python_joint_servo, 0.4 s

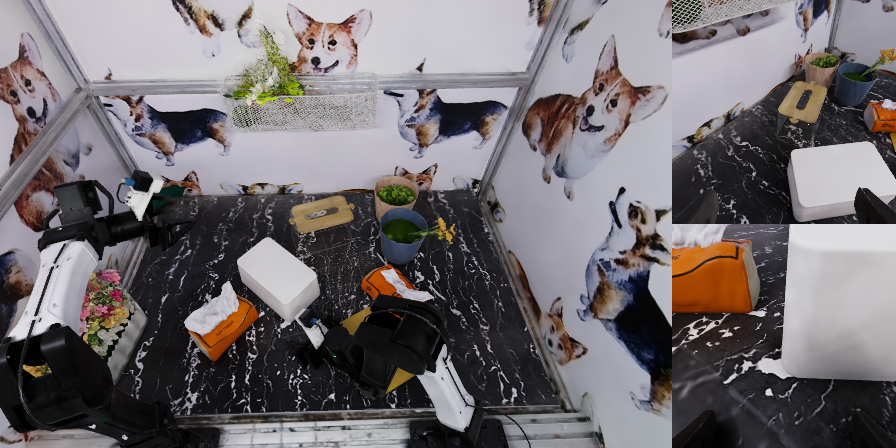R joints 56 121 26 72 7 2, 249 35 12, 61 70 -38, 75 -66 0, 84. L joints 18 89 80 -34 62 39, 403 281 312, 60 -73 -32, -77 -64 1, 84. Camera -128 -48 882, 65 -1 -76, -3 -100 -1
right.servo_j([0.974, 2.109, 0.462, 1.256, 0.129, 0.043])
right.gripper.move(0.084)
left.servo_j([0.318, 1.547, 1.398, -0.600, 1.081, 0.681])
left.gripper.move(0.084)

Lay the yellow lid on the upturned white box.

right.servo_j([0.990, 2.049, 0.430, 1.281, 0.143, 0.041])
right.gripper.move(0.085)
left.gripper.move(0.085)
